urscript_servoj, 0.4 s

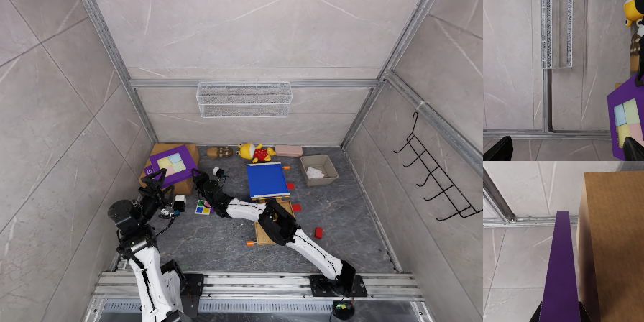R joints 59 156 122 37 21 91, 434 285 150, 80 60 2, 0 4 -100, 23. L joints 33 39 30 8 53 91, 275 325 315, 94 -34 -1, -1 0 -100, 93. Camera -122 54 892, 65 1 -76, 1 -100 0
servoj([1.0212, 2.7304, 2.1223, 0.6426, 0.3706, 1.5861]) # right
rq_move(192) # right
servoj([0.5843, 0.6808, 0.5185, 0.1353, 0.9299, 1.5886]) # left
rq_move(1) # left

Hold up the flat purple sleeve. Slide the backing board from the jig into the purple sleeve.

servoj([1.0274, 2.7683, 2.1262, 0.6522, 0.3679, 1.5765]) # right
rq_move(255) # right
